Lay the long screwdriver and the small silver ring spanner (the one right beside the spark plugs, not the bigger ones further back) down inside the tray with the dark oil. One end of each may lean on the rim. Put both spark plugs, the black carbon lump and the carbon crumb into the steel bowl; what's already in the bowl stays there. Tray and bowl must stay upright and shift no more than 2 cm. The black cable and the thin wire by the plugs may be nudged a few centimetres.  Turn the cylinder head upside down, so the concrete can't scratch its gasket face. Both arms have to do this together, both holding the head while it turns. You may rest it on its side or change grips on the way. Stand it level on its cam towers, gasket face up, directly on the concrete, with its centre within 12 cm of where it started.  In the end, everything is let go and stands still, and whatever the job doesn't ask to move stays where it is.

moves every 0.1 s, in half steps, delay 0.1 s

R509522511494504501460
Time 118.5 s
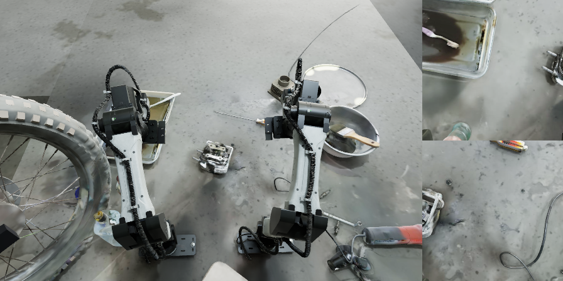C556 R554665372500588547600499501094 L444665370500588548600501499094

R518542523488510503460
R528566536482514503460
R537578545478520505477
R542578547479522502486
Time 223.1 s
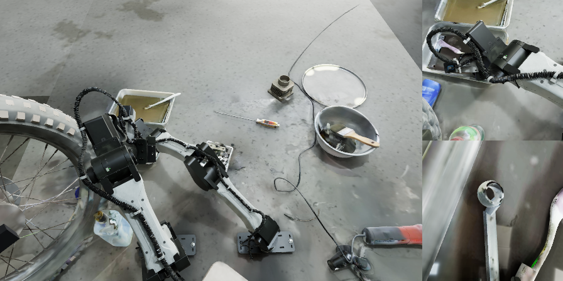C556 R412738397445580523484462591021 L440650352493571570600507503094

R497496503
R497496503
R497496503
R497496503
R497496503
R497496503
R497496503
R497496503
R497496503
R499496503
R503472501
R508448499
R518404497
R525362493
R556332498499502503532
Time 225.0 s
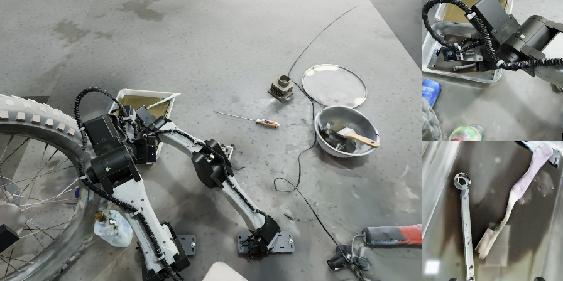C556 R418722400445580525486462591053 L440650352493571570600507503094

R595422492491502499500
R605418501492506501500
R577420497497504503500
R569422492498502505500
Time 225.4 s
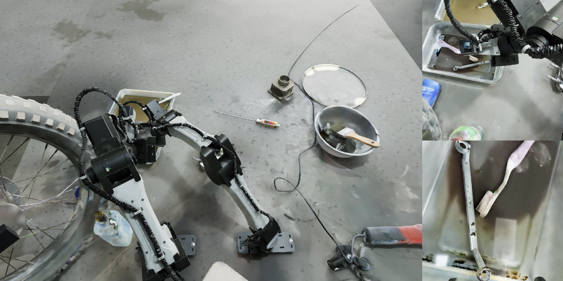C556 R433718403448582522489467594054 L440650352493571570600507503094

R569430488498500505500
R583436486495500504500
R568434490
R573430497498502505500
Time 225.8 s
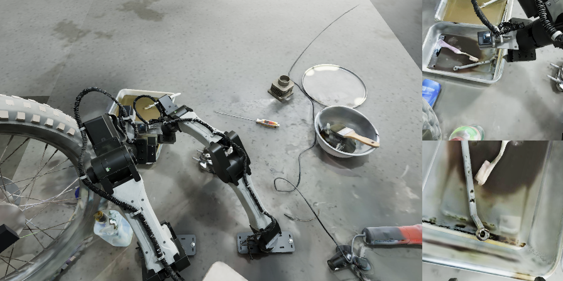C556 R444716404448583521491471595054 L440650352493571570600507503094

R575432492498500505500
R586438487493500505500
R571442483495500504500
R572444484496502506500
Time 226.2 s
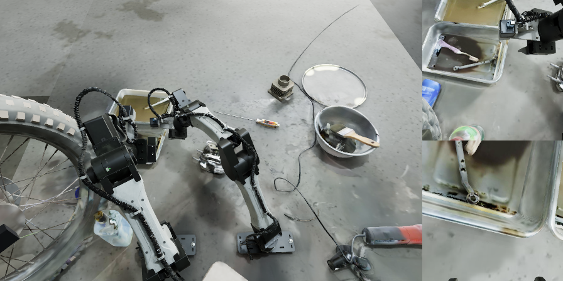C556 R455714408448583521495473596054 L440650352493571570600507503094

R573446482496502506500
R583446481494504507500
R567444484498504505500
R570446485498504505500
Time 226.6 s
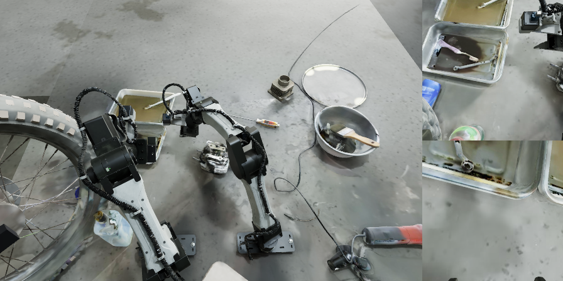C556 R467713410448583521499476597054 L440650352493571570600507503094

R570450481496502506500
R582454478494504507500
R567454478496502506500
R567454480496504506500
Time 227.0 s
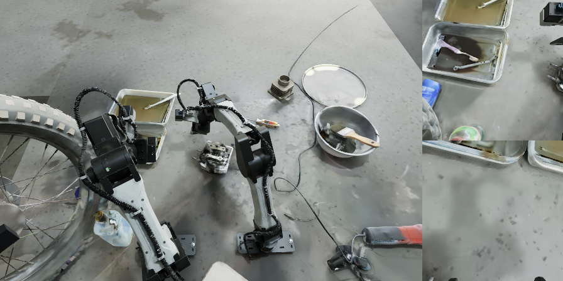C556 R479712413448583521504478597054 L440650352493571570600507503094

R567452478496502506500
R577456478492502508500
R563456475493502505500
R566456476494504507500
